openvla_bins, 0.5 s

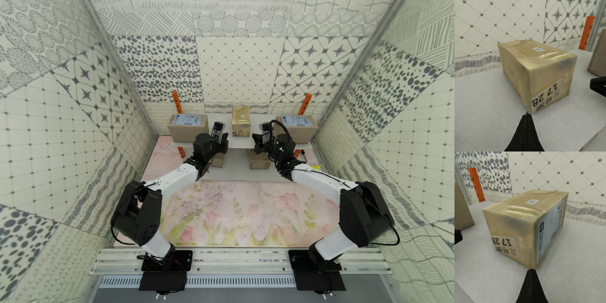R 132 -77 721, -52 -58 63, 85 -39 34, 0. L -4 -80 715, 52 -59 62, 85 40 -34, 0. Camera 783, 0 -63 -77

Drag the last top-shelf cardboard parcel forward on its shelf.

128 128 128 127 129 128 0 128 128 128 128 128 128 0
